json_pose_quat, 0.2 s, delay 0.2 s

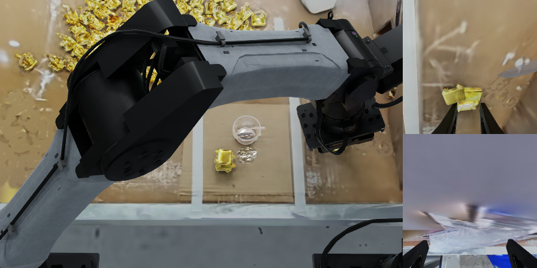R 105 -529 240, 83 -2 -56, -1 -100 4, 94. L 210 -197 19, 5 -22 -97, 19 -96 23, 29. Camera -114 0 721, 43 1 -90, 1 -100 -1
{"right": {"position": [0.105, -0.529, 0.240], "rotation": [0.017, 0.883, 0.006, 0.469], "gripper": 0.094}, "left": {"position": [0.210, -0.197, 0.019], "rotation": [0.113, 0.989, 0.095, 0.016], "gripper": 0.029}}

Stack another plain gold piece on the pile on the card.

{"right": {"position": [0.105, -0.529, 0.241], "rotation": [0.017, 0.883, 0.005, 0.469], "gripper": 0.095}, "left": {"position": [0.208, -0.195, 0.015], "rotation": [0.111, 0.989, 0.095, 0.014], "gripper": 0.028}}
